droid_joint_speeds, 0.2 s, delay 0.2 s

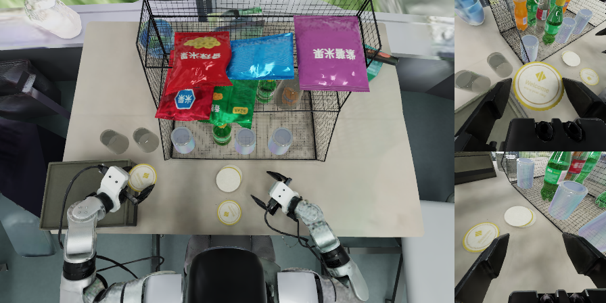R joints 6 -50 1 -36 31 29 32, 238 -106 65, 55 68 -48, 80 -60 7, 81. L joints 9 76 43 -23 -55 59 -47, 254 234 163, 60 -48 -64, -61 -79 3, 78. Camera 136 -3 843, 26 0 -96, -3 -100 -1

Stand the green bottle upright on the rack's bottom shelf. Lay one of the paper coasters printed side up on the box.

[-0.19, 0.03, 0.19, 0.00, -0.05, 0.13, -0.04, 0.00, 0.05, 0.03, 0.04, 0.42, 0.23, -0.19, -0.23, 0.21]
